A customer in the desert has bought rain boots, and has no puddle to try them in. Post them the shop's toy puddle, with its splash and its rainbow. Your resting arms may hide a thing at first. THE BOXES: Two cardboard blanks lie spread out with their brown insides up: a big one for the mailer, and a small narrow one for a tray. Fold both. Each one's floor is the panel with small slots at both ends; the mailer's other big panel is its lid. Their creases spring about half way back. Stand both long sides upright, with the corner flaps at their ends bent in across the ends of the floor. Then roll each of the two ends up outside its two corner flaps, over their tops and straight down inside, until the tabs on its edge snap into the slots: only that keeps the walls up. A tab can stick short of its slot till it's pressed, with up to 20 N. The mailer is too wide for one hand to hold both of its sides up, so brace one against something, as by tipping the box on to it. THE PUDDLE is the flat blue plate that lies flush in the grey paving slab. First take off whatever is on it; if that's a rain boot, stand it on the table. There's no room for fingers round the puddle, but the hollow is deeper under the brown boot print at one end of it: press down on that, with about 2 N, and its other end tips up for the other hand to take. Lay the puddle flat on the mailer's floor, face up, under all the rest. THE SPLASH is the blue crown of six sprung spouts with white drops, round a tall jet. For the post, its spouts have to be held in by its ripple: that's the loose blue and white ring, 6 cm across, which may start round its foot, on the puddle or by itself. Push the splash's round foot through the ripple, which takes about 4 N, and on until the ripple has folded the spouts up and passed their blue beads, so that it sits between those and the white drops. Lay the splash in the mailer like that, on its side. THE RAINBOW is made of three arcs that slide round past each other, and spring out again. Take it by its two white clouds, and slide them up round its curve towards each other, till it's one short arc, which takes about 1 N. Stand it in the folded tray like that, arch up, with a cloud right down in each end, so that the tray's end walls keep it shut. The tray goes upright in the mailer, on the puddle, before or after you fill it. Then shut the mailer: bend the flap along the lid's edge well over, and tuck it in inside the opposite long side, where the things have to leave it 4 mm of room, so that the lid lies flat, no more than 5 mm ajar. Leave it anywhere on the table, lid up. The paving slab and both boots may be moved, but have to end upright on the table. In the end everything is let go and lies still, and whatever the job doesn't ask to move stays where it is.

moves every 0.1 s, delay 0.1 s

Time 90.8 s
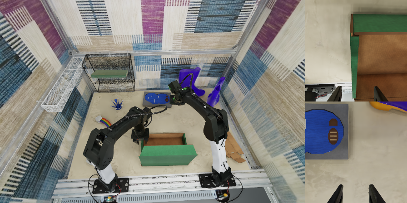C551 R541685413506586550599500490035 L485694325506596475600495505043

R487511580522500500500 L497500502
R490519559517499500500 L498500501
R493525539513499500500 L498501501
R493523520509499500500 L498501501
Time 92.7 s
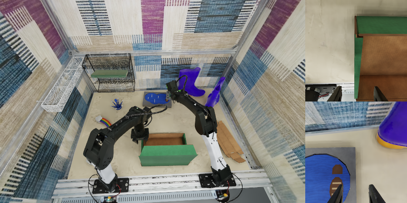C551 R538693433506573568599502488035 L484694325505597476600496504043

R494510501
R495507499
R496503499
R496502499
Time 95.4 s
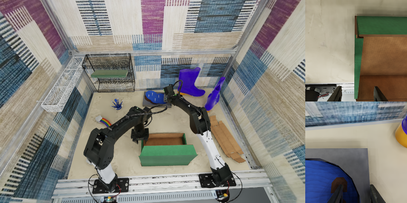C551 R535709439506573568599502490035 L484694325504597475600497505043

R505500496
R504500495
R504499495
R504500495497499500500
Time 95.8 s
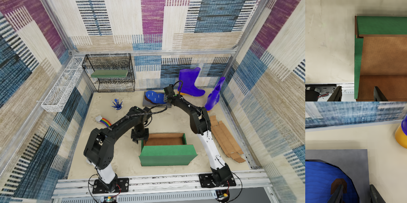C551 R535709439505572569599503490035 L484694325504597475600497505043

R504500495497499500500
R504500495497499500500
R504499495497499500500
R504500495497499500500
R504500495497499500500
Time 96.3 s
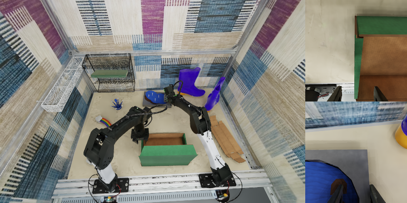C551 R535709439505572570599503490035 L484694325504597475600497505043

R504500495497500500500
R504500495497500500500
R504499495497500499500
R504500495497500499500
R504499495497500500471
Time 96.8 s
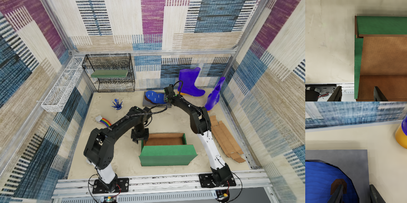C551 R535709439505571570599503490035 L484694325504597475600497505043

R504499495497500499471
R500498495497499501486
R501499496498500501488
R501499496498500501488
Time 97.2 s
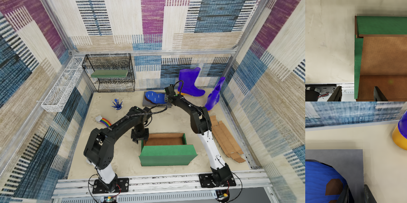C551 R536709439506572569599502490019 L484694325504597475600497505043

R501499496498500501488
R505494495498498501490 L502494514501499495500
R509488495498497501490 L503489528502498490500
R512484495498496500490 L504484539504498487500
R511483495498497500490 L501488530503498489500
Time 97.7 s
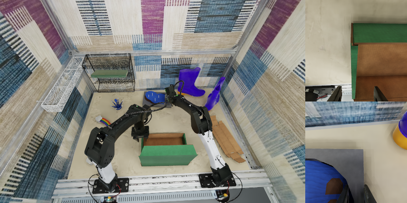C551 R537709438504572569600503492019 L485692333511597479599490507043

R517484494498496500490 L503490528503499487500
R523485493499495499490 L504491531503499484500
R524485493499495499490 L505491532503500484500
R530485494500494499490 L504491539505499482500
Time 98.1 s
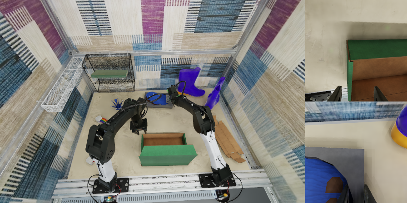C551 R539709436500574568600503496019 L484689341521596481598480510043

R533486494500492499490 L507490541506499480500
R532486495501493498490 L508491537506499481500
R535485495501492498490 L508492540507499480500
R537485495502491498490 L509492542508499479500
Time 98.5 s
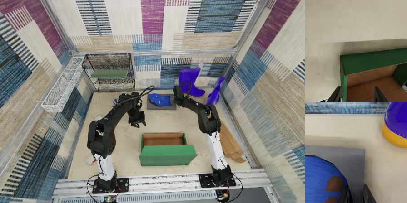C551 R546709433494574567600504505019 L484687353538592487592464514043

R534485496502492498490 L508492538507499481500
R536486495502491498490 L508492542508498480500
R537485495502489498490 L509492544509498478500
R533485495502490498490 L508492539508499481500
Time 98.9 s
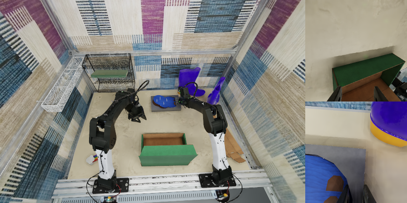C551 R554709431488575566599504513019 L485686363551586491586451515043

R524485498502493498490 L507494543509498480500
R515485501502497499490 L508493545510498478500
R508485502503499499490 L507493540510498480500
R499492503503501499490 L506494543510498479500
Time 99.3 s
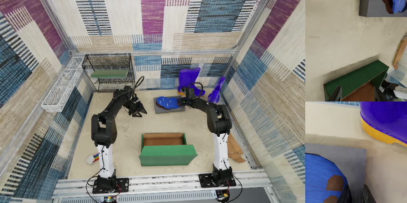C551 R559709429484575564598504519018 L486686375564577498576437516043

R491499504503502498490 L507493546511498478500
R489501504503502499490 L507492543510498480500
R492500505503503499490 L505494544510497479500
R492500505503502499490 L505494546510496478500
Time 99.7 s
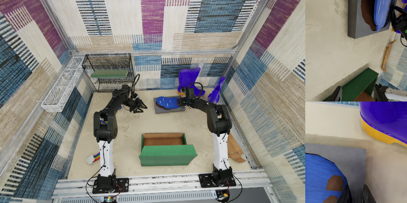C551 R559709429484575564598504519018 L486688386576565504564425515043

R492500505503502499490 L505493542509497480500
R492500505503502499490 L504495545510497479500
R492500505503502499490 L504496546510497478500
R493500505503502499490 L503494542510497480500
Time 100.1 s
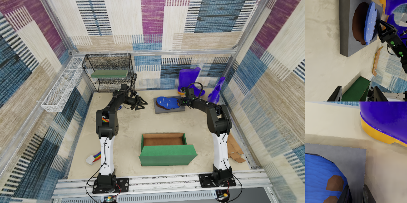C551 R559709429485575565598504519018 L488690399586550512549414514043

R492500505503502499490 L510497535509498483500
R493500505503502499490 L516495528509499486500
R492500505503502499490 L520494523509499488500
R492500505503502499490 L518495518508500490500
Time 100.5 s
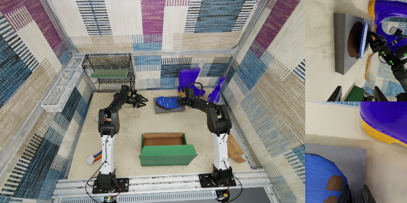C551 R559709429485575565598504519018 L490693408590540518538408512043

R493500505503502499490 L517499510506501492500
R493500505503502499490 L514505506505501494500
R492500505502502499490 L510507503504501496500
R492500505503502499490 L509507502504502496500
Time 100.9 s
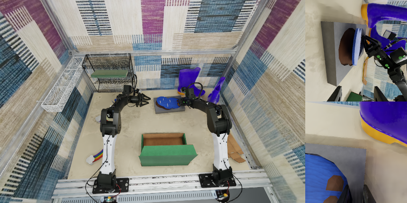C551 R559709429485575565598504519018 L494693410591536519535407510043

R493500505503502499490 L509506502504502497500
R493500505503502499490 L509507501503502497500
R492500505503502499490 L508509500503501497500
R492500505502502499490 L507509500503501498500
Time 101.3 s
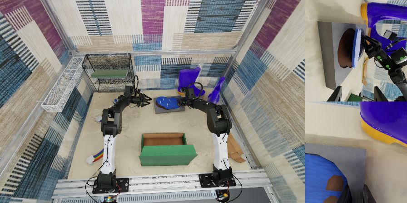C551 R559709429485575565598504519018 L496694410592535519534406509043

R493500505502502499490 L504507501503501498500
R492500505503502499490 L502502503504501498500
R492500505503502499490 L501501503504501498500
R493500505503502499490 L501501503504501498500
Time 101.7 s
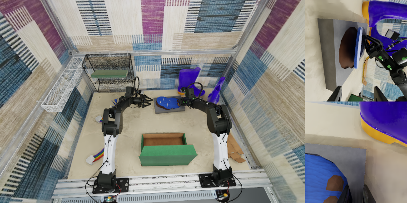C551 R559709429485575565598504518018 L498696410592534519533406510043

R493500505502502499490 L500501503504501498500
R493500505503502499490 L500501502504501498500
R493500505502502499490 L500501502504501498500
R493500505502502499490 L500501502504501498500
R492500505503502499490 L500501502504501499500
R492500505503502499490 L500501502504501499500
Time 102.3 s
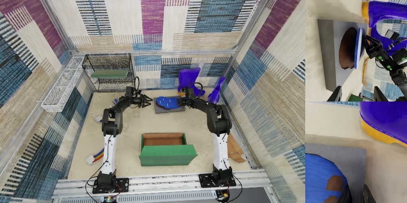C551 R559709429485575565598504518018 L498696410592534519533406509043

R493500505503502499490 L500501501503501499500
R492500505502502499490 L500501501503501499500
R492500505502502499490 L500501501503501499500
R492500505502502499490 L505506505503502498500
R493500505503502499490 L510510508504503497500
R493500505502502499490 L515511510504503497500
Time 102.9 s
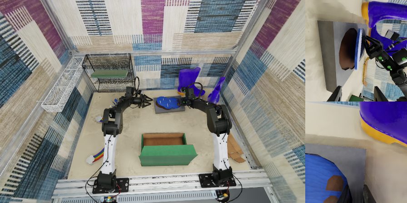C551 R559709429486575565598503518018 L498698411592534519533406509043

R493500505 L518507510504504496500
R494500505 L519499510505504496500
R494500505 L519495512506503496500
R494500505 L517495510505502496500
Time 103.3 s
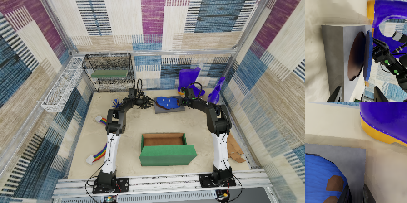C551 R559709429486575565598503517018 L503703413593533516532405508043

R494500505 L517496508504502497500
R494500505 L518498506504502497500
R494500505 L522499505504502498500
R493500503 L526500503504502499494
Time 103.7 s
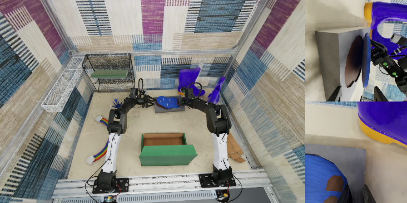C551 R559709430488575565599502516018 L504703416594531517530405508043

R493500503 L530502502504502499494
R492500502502498501490 L531502500505503499500
R491500502501497501490 L533501498505503499492
R490500501501496502490 L533502497504503500492
